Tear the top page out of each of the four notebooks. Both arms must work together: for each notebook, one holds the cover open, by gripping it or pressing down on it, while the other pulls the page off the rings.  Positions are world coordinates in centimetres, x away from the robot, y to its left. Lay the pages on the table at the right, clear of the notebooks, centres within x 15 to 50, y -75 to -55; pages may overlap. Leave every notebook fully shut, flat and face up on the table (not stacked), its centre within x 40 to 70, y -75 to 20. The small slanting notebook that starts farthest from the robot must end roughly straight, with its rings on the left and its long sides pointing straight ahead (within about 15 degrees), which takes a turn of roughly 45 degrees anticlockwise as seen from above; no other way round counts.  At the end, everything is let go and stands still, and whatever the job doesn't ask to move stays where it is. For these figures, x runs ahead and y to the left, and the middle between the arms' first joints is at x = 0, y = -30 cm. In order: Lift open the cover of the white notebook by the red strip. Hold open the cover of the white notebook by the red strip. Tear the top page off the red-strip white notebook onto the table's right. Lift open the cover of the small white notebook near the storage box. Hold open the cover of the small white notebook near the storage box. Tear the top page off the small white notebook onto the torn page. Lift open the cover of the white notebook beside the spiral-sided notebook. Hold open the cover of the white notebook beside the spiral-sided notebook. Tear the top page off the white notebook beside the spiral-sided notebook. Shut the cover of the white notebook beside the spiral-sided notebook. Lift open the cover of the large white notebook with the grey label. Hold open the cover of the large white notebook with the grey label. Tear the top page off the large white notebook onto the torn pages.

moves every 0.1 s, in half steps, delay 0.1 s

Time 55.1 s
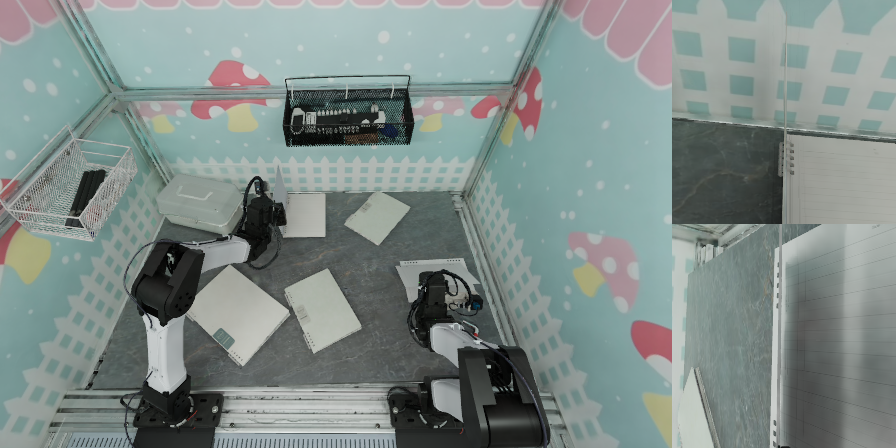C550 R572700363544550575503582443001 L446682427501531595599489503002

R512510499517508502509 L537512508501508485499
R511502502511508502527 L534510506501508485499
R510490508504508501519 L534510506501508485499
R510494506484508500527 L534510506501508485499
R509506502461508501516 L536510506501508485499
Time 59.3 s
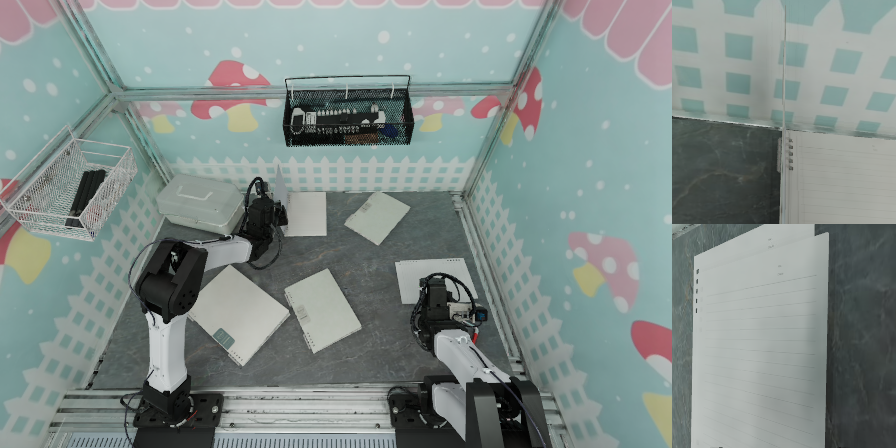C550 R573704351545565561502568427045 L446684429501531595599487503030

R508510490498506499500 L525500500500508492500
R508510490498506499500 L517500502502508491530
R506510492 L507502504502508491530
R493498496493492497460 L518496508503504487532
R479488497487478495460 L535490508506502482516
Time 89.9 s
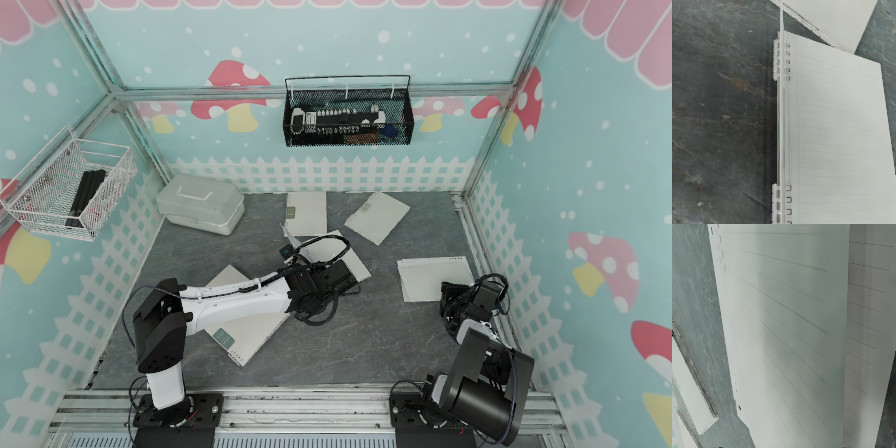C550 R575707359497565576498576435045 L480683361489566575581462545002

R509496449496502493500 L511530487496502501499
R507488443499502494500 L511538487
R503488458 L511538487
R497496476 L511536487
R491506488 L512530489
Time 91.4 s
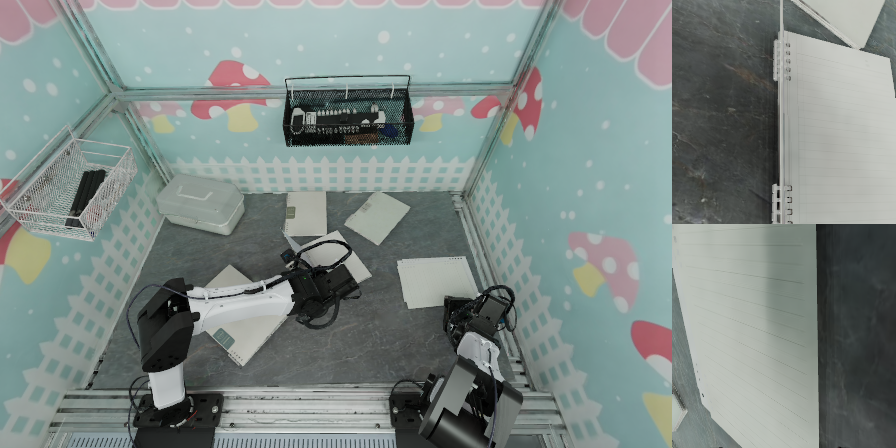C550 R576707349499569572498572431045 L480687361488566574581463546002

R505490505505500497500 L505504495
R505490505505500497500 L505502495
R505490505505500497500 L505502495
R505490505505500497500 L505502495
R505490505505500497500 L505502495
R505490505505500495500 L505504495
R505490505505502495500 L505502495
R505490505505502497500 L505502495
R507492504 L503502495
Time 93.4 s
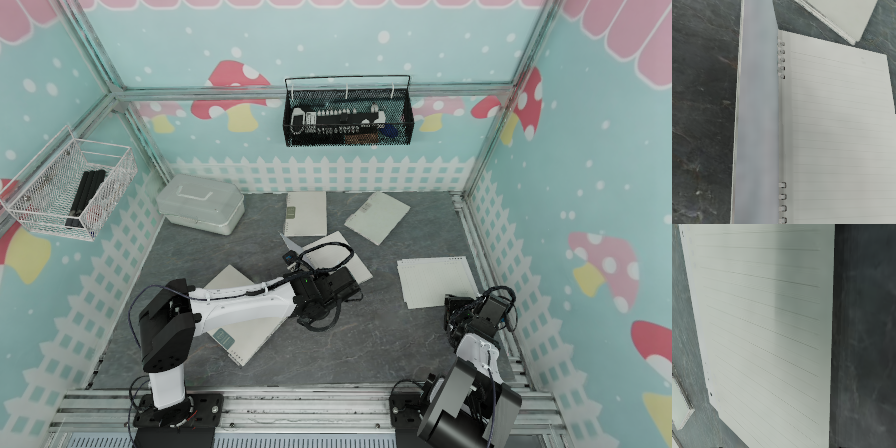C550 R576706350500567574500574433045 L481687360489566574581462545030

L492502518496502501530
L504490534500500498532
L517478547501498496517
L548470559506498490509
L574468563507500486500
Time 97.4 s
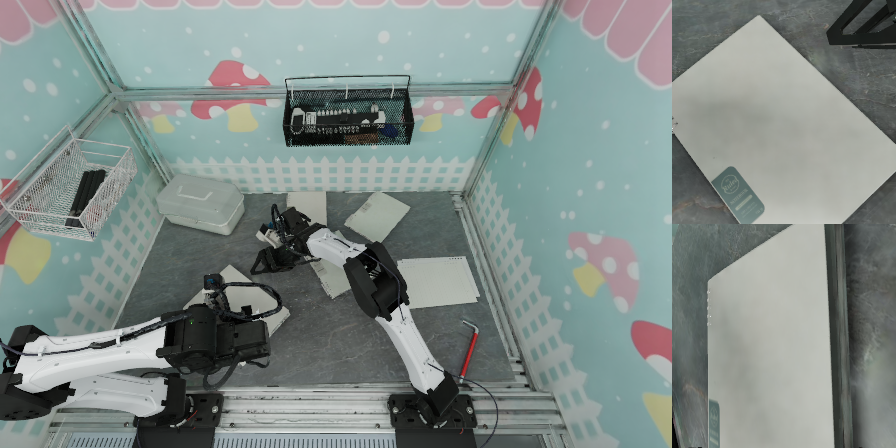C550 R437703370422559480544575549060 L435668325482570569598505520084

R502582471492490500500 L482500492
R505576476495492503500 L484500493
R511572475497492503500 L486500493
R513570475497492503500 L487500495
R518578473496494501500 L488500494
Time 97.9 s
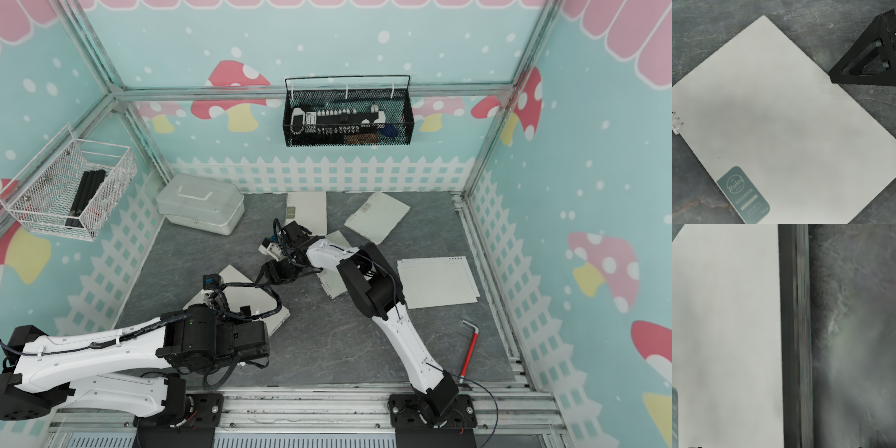C550 R438712367421558478542576549060 L434668325481570569598507520084

R522576472494496493500 L488500494
R522576472491498488500 L488500494
R521576475490500482500 L488502494
R523576474487500480500 L488500494
R523578474487500478500 L488502494
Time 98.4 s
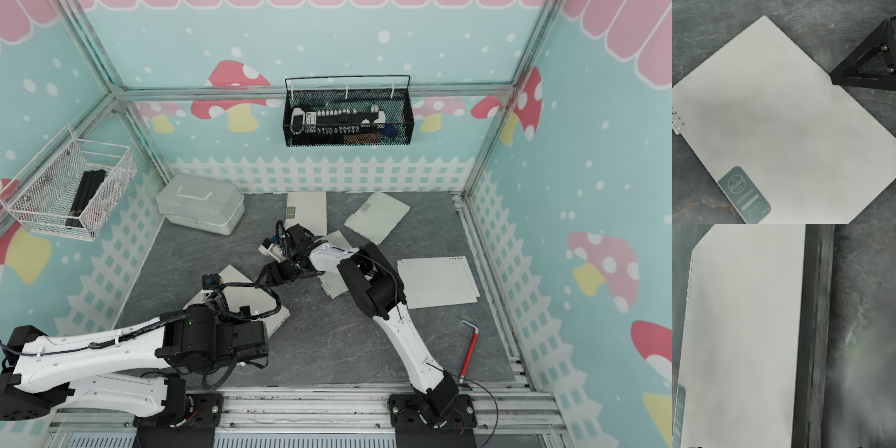C550 R438711367417552478534578553060 L433667325481570569598507520084

R523578474487500478500 L490502494
R523578474487500478500 L493502496
R523576474487500478500 L493502496
R525576474487500478500 L493502496
R523578474487500478500 L493502496
R523576474487500478500 L493502496
R525578474487500478500 L493502496
R523576474487500478500 L495502497
R523578474487500478500
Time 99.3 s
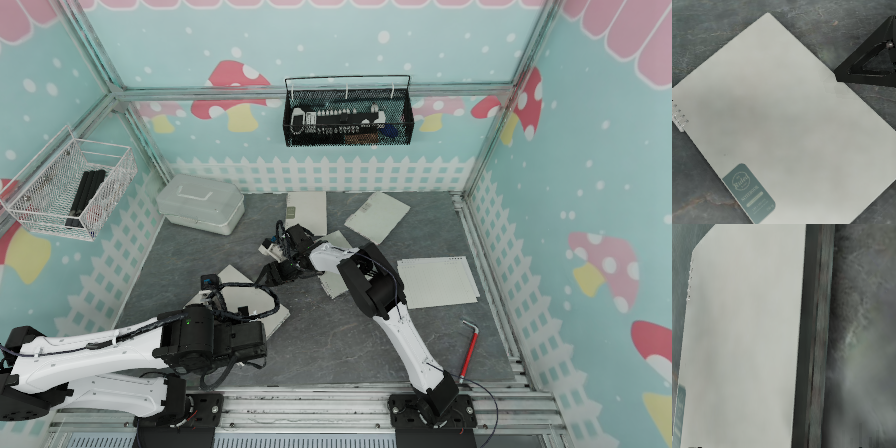C550 R438711367417552478534578553060 L433667324481571568598507520084

R525578474487500478500
R525578474487500478500
R514550482487500478500
R504522491487498478500
R488522484487498478500
R474524477490498484500
R465524463491496488500
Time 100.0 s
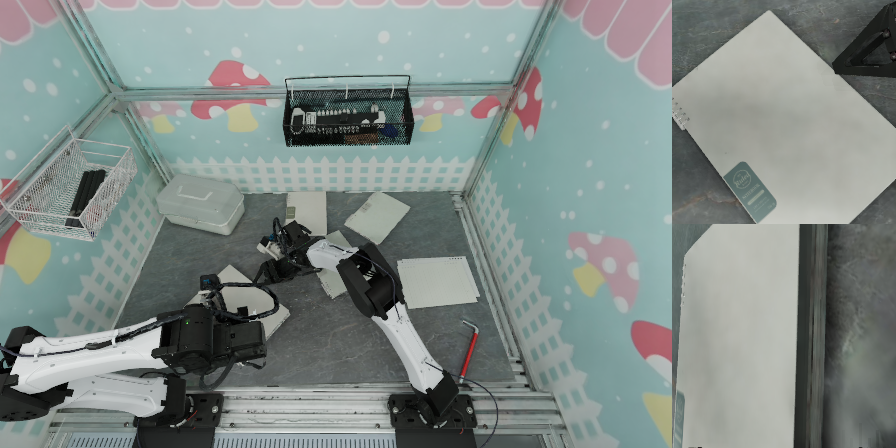C550 R436710367420556478539576552060 L432668324481571567598507520084

R456522459490498490500
R461512464490498492500
R470502468490500494500
R480492474489500496500
R484482475485500499500
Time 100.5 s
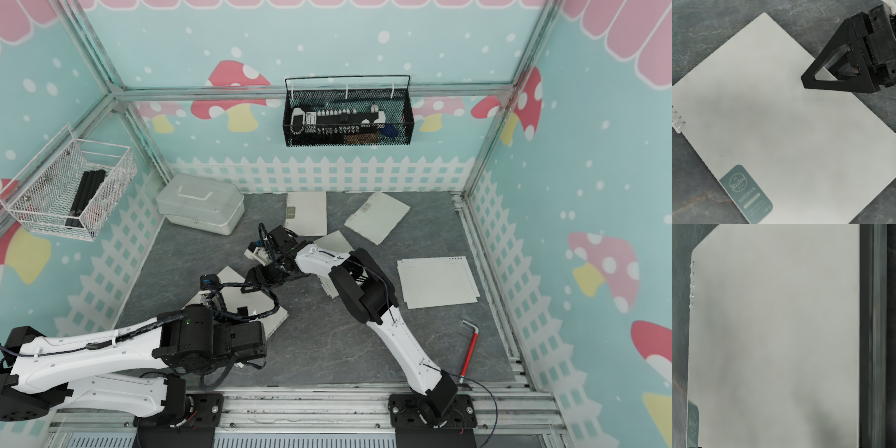C550 R429710362422558476540576551060 L432668324480571567598507521084

R487460480472500513500
R488440482460500524500
R485416479449498536500
R484400475444496544500
R469376456447494545488
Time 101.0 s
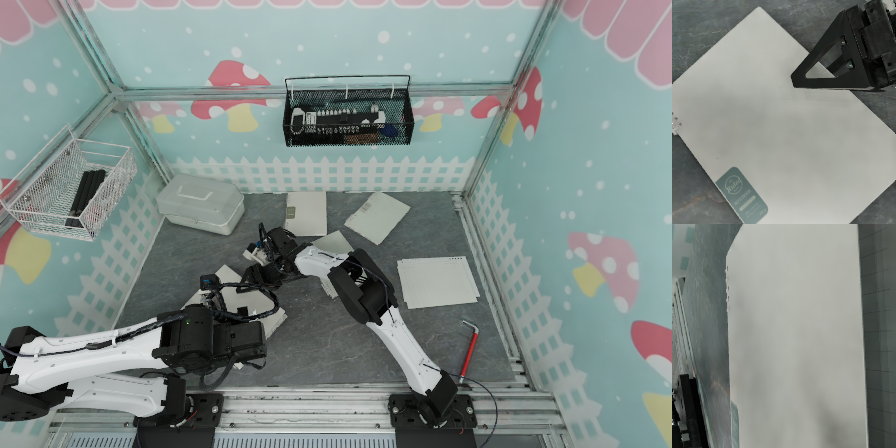C550 R427707359417547469536586535060 L432668324480571567598507521084

R451350437453494546488
R440372428478492530479
R434406417502490516485
R453456437525490494460
R474496467542496476465
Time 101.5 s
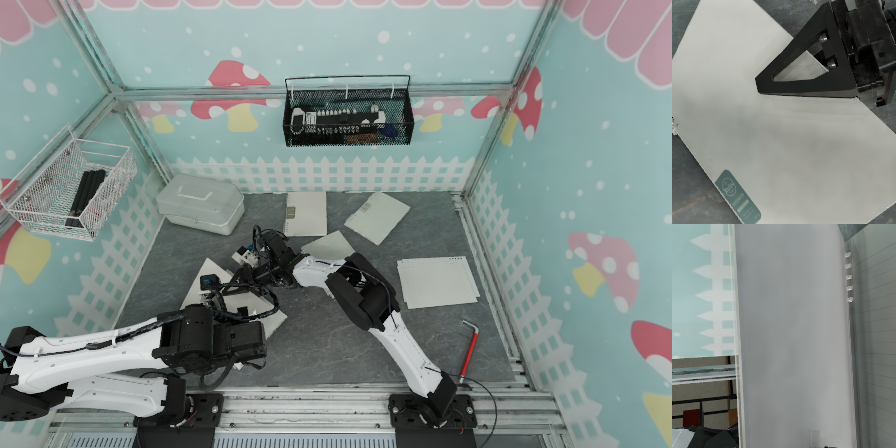C550 R419693348412528462523596518027 L432668324480571567598507521084

R496514499543498472482
R511520514543498474500
R521514520530498481500
R522506524520498487500
R535492529511508493499
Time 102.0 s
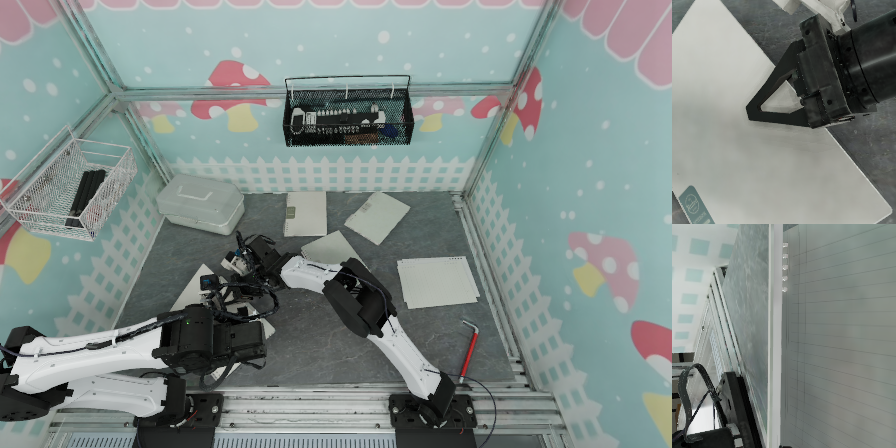C550 R417698345418548468536585538002 L432668324480571567598507521084

R550480540506518499499
R577482566506540499499
R592482596506558499499
R595482618504574499499
R592482633504582499499
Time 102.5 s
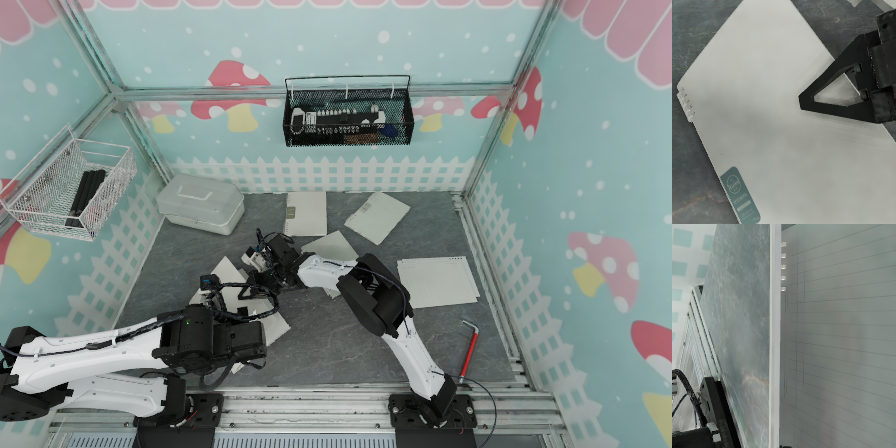C550 R430698352416551482544583534002 L432668324480571567598507521084

R580484625504580499499
R572486617504576499499
R557488596504562499499
R548488581502552500499
R532488560502536500499
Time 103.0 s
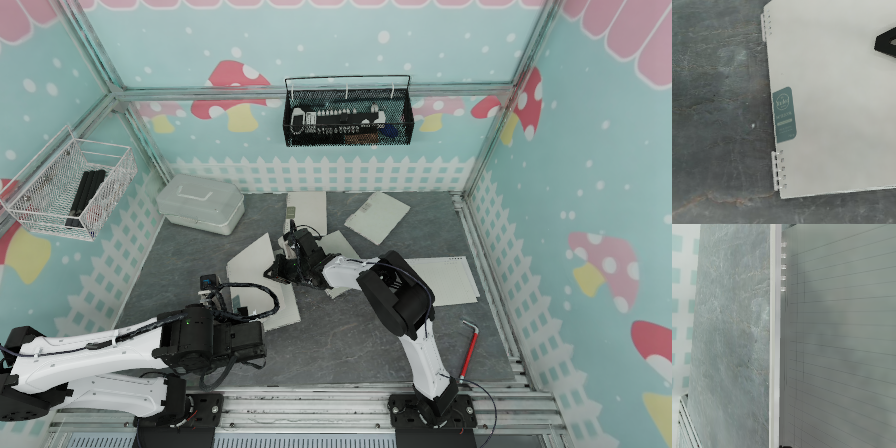C550 R444698369416552517555582515002 L432668324480571567598507521084

R524488542502524500499
R516490527502516500499
R513490520502512500499
R512490518502510500499
R512490518502510500499
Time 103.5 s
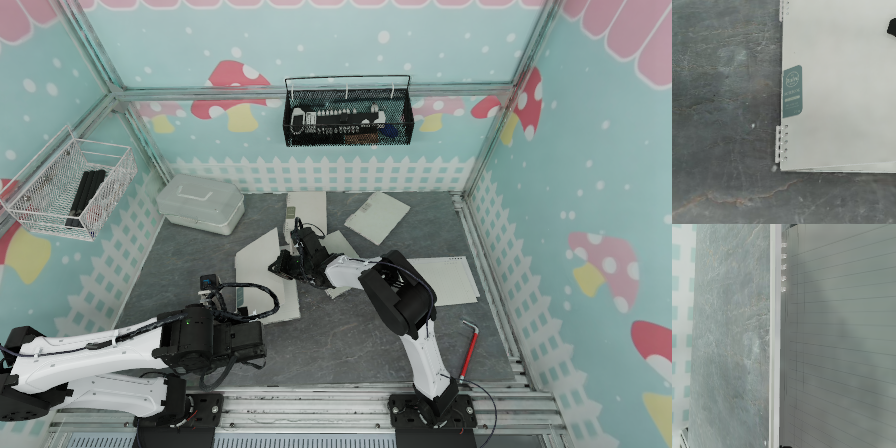C550 R446698374418552525556582510002 L432668324480571567598507521084

R512490516502510500499
R512490516502510500499
R512490516504508499499
R510490516504508499499
R510490516504508499499
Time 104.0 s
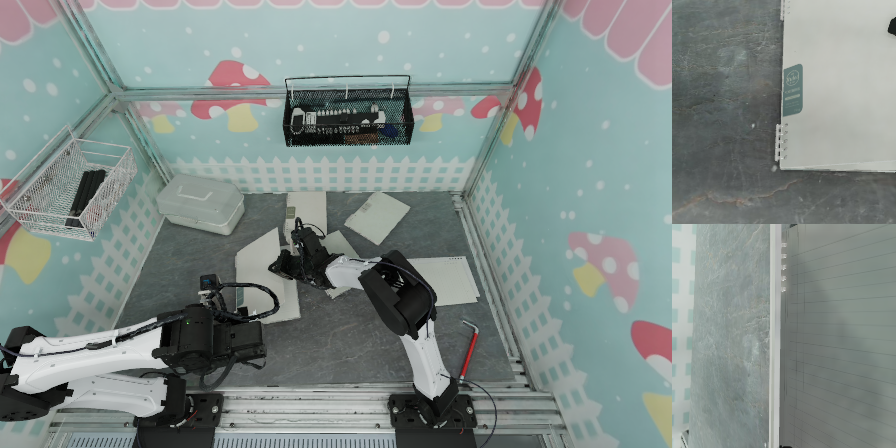C550 R446698374419552525556582510002 L432668324480571567598507521084

R510490516502508500499
R510490516502508500499
R510490516502508500499
R510490516504508499499
R510490516504508499499
R509490514502506500499
R509490512502506500499
R509490512502506500499
R509490510
R509490510
R509490510
R509490510
R508490508
R506490509
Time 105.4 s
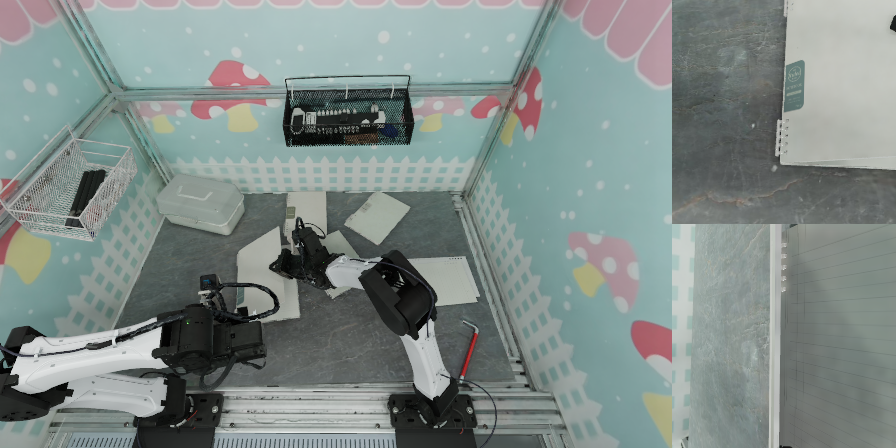C550 R447698375420553528556582508002 L432668324480571567598507521084

R503492505
R498492500
R498492500
R498492500
R503492495496500501529
R508492490490500502529
R490458492490500502540
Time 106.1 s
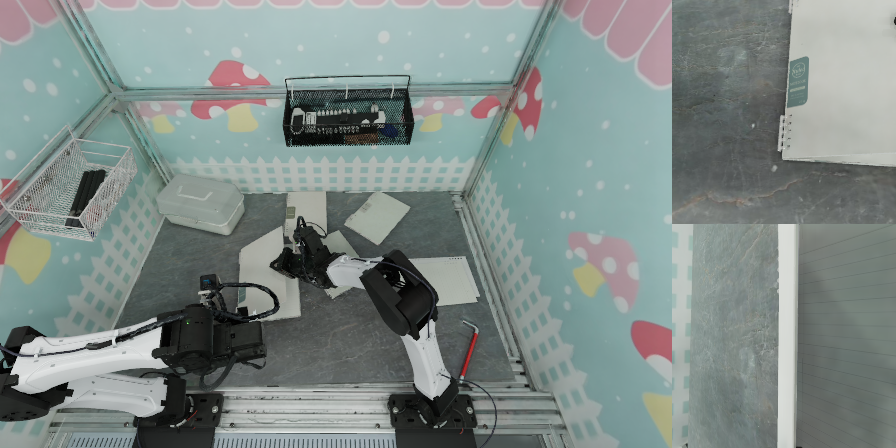C550 R448697376420553529557582507020 L432668324480571567598507521084

R468426493492498502531
R442414513498498500533 L506500507
R428410535504500499518 L510500516502502500500
R423430540503502495507 L517500521502504500500
R426470544497504488500 L522500526501506498500
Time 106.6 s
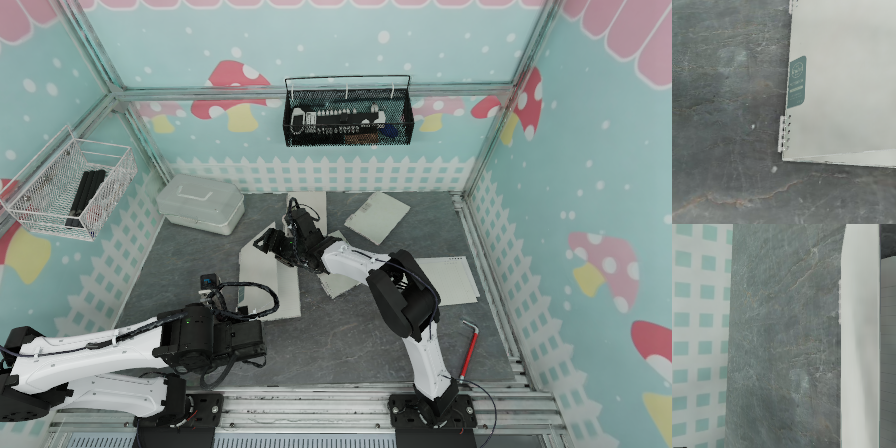C550 R442679382419549533554584507071 L432668325480571567598507521084

R438522533491502479500 L531498536502510500500
R445546521489502472500 L539498546502512500500
R449548512489500470500 L548496555502516500500
R449538510493500471500 L554494557501518498500
R452534507496498474500 L543512562501516496500
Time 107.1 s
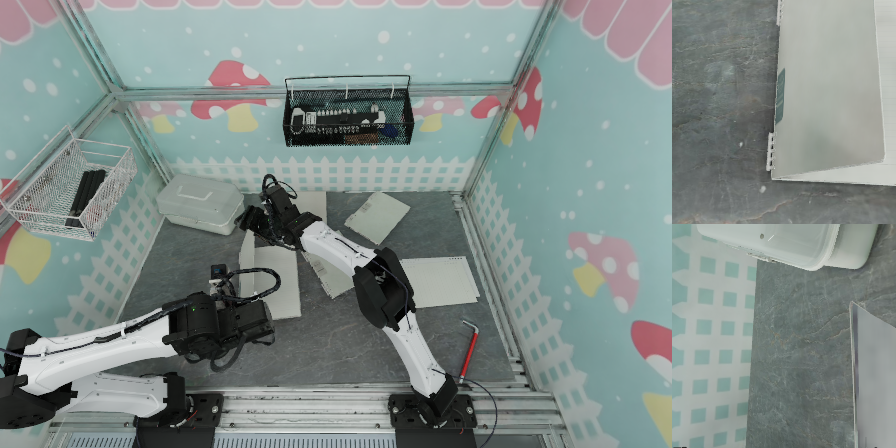C550 R430670392424552538558581506071 L435669332481571567598509518084

R462540503495496479500 L530530569503512493500
R476552495494496481500 L519548574503510493500
R487560489492494483500 L515558573503510493500
R492560483493494485500 L521542565506512490471
R486552485493492489500 L528530559508512490471
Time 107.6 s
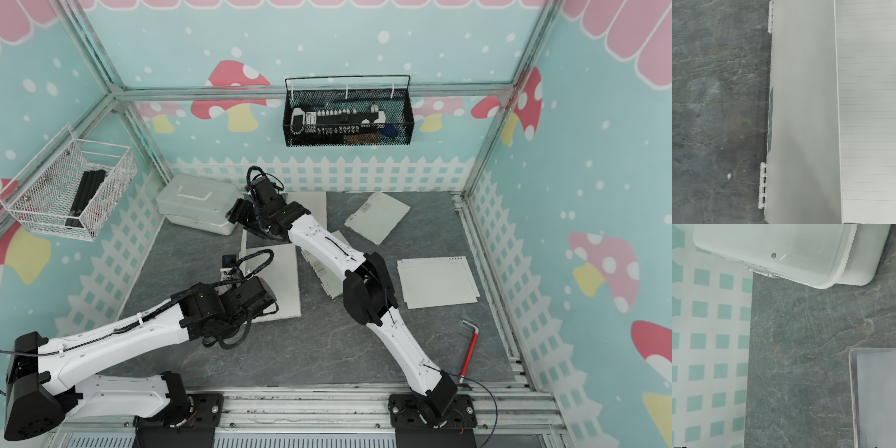C550 R426668395428557540563577504071 L434678342480573566598512516078

R485546487496492491500 L532510542508510490483
R483544488496492493500 L530500530506508490500
R483542488496492493500 L525494521506506490500
R483542488499492494500 L518494516504504493500
R483542488499492494500 L515494513505504495500
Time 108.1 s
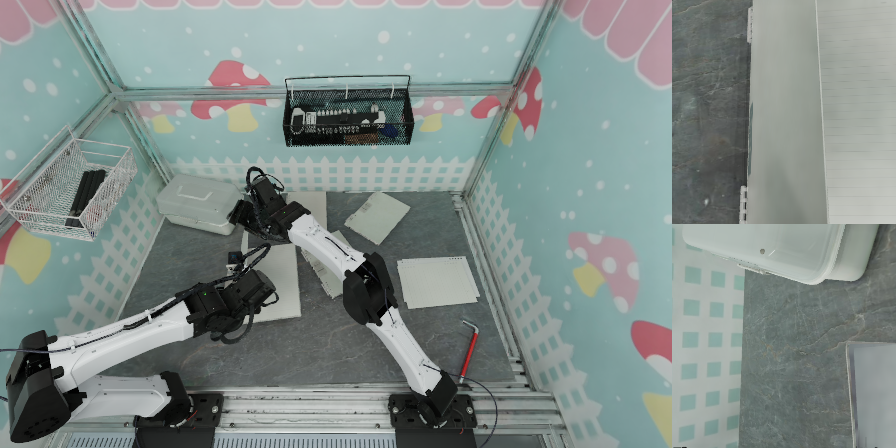C550 R426669395429558540564576503071 L436682347484572567599510513056

R481542488499492494500 L513494511505502495500
R481538488499490494500 L513494511505502495500
R481536488499490494500 L513496511505502495500
R481534488499490496500 L513496511505502495500
R481534488499492496500 L513496511505502495500
R481536488499492496500 L512494509503502495500
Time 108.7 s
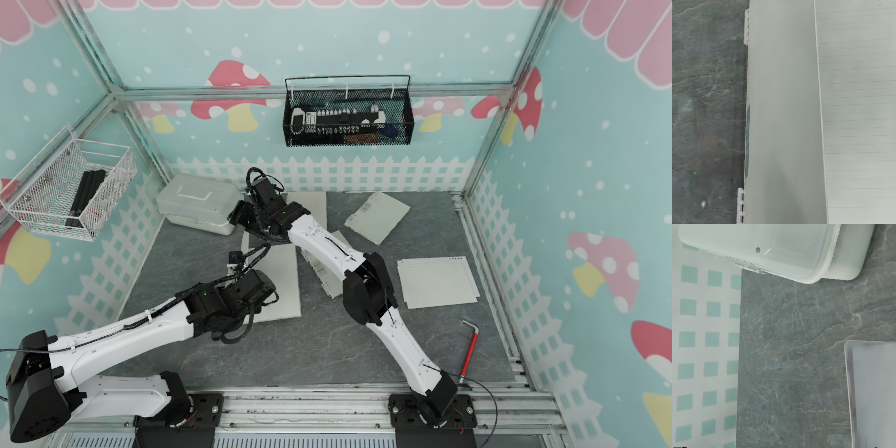C550 R426670395429559539565576503071 L436682347485572567599509513056

R481536488499492496500 L510494510503502495500
R481536488499492496500 L510494510503502495500
R481536488499492496500 L510494510503502495500
R481534488499492496500 L510494510505502495500
R481534490499492496500 L510494510505502495500
R486532491497492497500 L510494510505502495500
R488526494497494497500 L508496508
R491518496 L508496508
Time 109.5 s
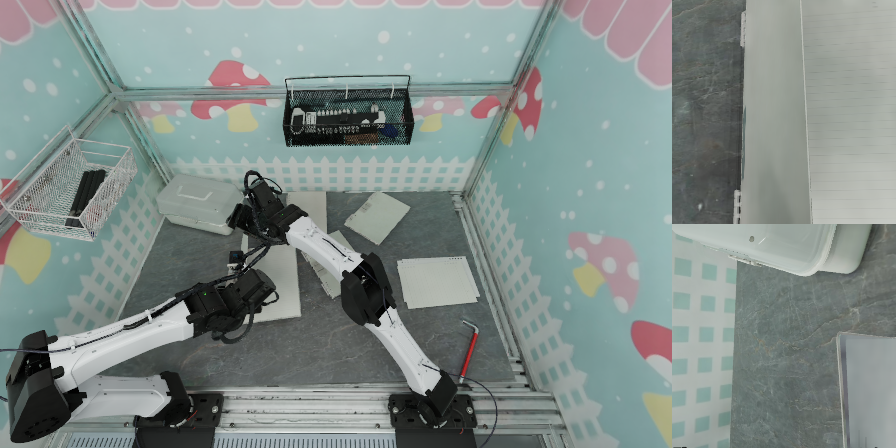C550 R425673394429560538566575504071 L437682348485572568599509512056

R491512496 L508496506
R493510496 L508496506
R492508494 L508496506
R492510494 L508496506
R492510494 L508496506
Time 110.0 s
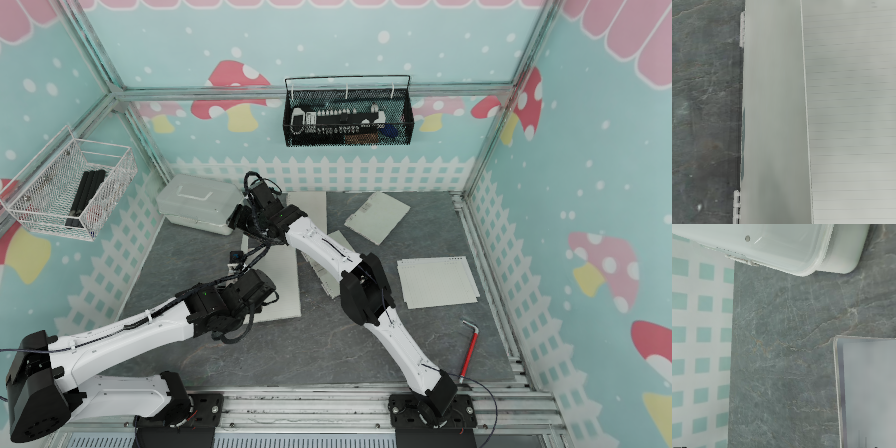C550 R425673394430560538566575504071 L437682348485572568599509512056

R492510494 L508496506
R492510494 L506496507
R492510494 L503496505
R495510495 L501498504
R497508495
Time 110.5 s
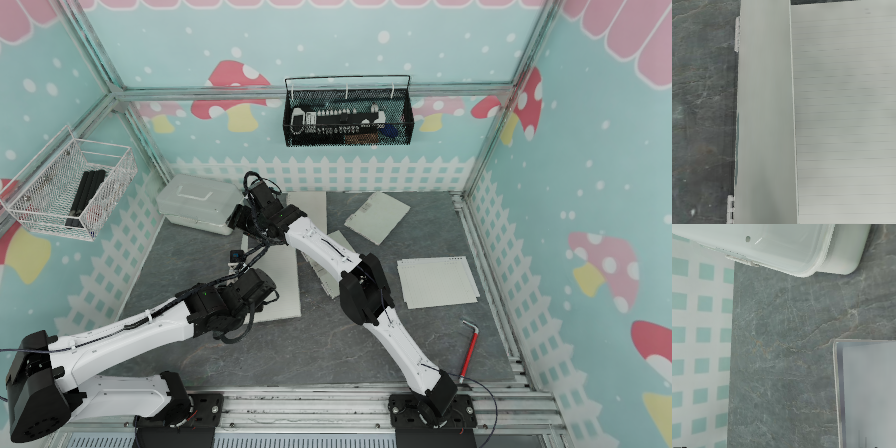C550 R424674394430560538566575505071 L438681349487571569599507512056

R499504494
R497500495
R497500497
R497500497
R497500497
R497500497
R497500497 L498498500498498509467
R497500497 L496498501498496517467
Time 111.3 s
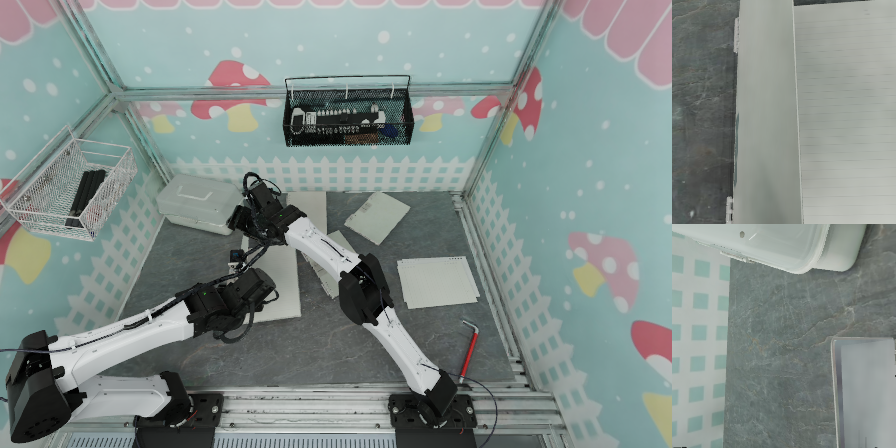C550 R424675394430561537567574505071 L438681349487571569599507511048

R522486499500498500519 L494496501497496515482
R546472504500498500519 L493488504501496512500
R592454508500496500510 L486480503503496505500
R628414514503496505500 L484478502505496505500
R629406507507498513500 L482476502506498501500
